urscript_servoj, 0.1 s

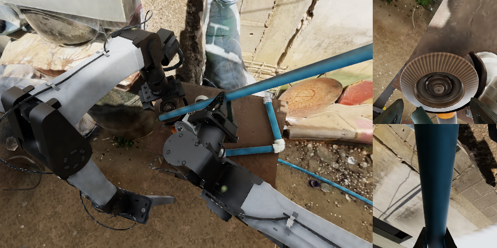R joints 69 103 71 15 75 -115, 306 34 267, 99 -11 -7, 13 64 75, 20. L joints -14 109 95 -77 0 -47, 342 224 122, -3 0 -100, 55 -84 -2, 87. Camera 94 23 615, 35 21 -91, 25 -96 -13
servoj([1.1997, 1.7912, 1.2450, 0.2656, 1.3069, -2.0123]) # right
rq_move(200) # right
servoj([-0.2421, 1.9092, 1.6564, -1.3484, 0.0081, -0.8234]) # left
rq_move(15) # left

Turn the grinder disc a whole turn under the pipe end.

rq_move(255) # right
servoj([-0.2359, 1.8974, 1.6372, -1.3024, 0.0019, -1.1136]) # left
rq_move(17) # left
